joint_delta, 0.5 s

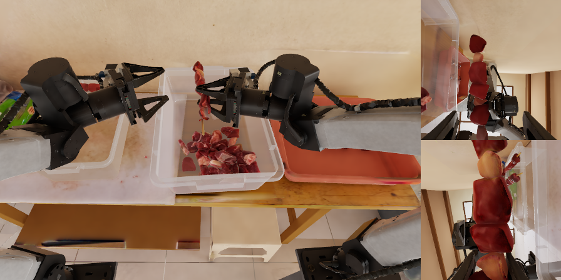R joints 30 87 44 36 -40 90, 314 -1 242, 33 94 -8, -9 -5 -99, 34. L joints -17 77 37 38 46 -90, 328 86 261, 46 -89 -2, 3 -1 100, 70. Camera -59 11 570, 61 -5 -79, -7 -100 2

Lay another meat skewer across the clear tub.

R500492504536506503466 L497501500514489499501
